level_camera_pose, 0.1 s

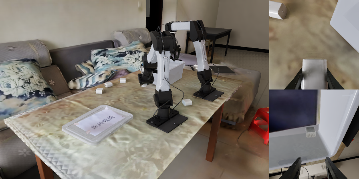R 316 388 1530, 27 96 1, 61 -18 77, 51. L 63 514 1312, -15 79 60, 97 0 24, 41. Camera 553, 0 39 92, 100 0 0
R579597632527596501561482577051 L516629578485579560597500524041

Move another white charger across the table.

R578595632525597503561482577050 L514632578483578560597501526031
